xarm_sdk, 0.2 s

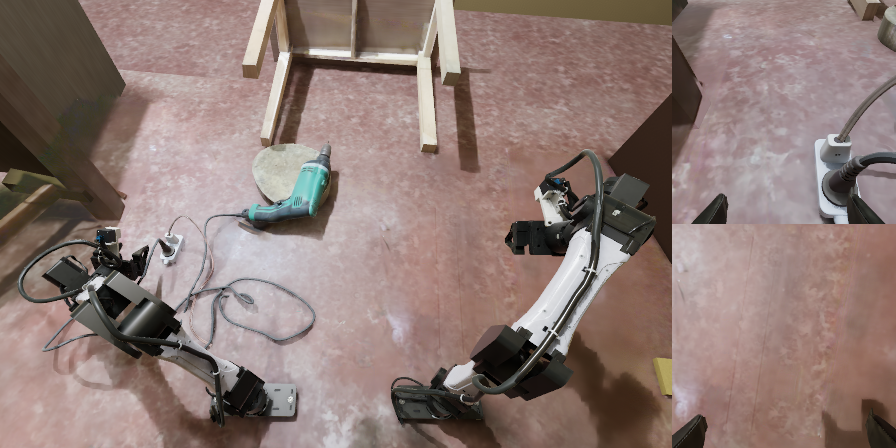R 275 -383 313, 47 0 -88, 2 -100 1, 92. L 355 583 110, 92 -6 -38, -9 -100 -4, 68. Camera -103 28 943, 55 0 -84, 1 -100 1
right.set_servo_cartesian([274.8, -383.5, 313.1, 179.6, -27.9, 1.3])
right.set_gripper_position(850)
left.set_servo_cartesian([355.4, 583.2, 109.8, -173.4, -67.2, -11.1])
left.set_gripper_position(634)

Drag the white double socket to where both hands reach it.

left.set_servo_cartesian([354.2, 576.4, 85.7, -182.8, -69.2, -3.2])
left.set_gripper_position(628)
